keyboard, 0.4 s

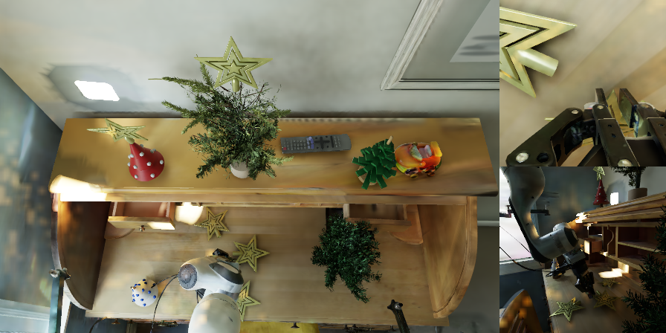R -114 1388 257, 32 91 26, -61 -1 79, 16. Camera 1413, -4 91 42, 100 4 0

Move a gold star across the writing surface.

> a1 f8 s2 e1 x16
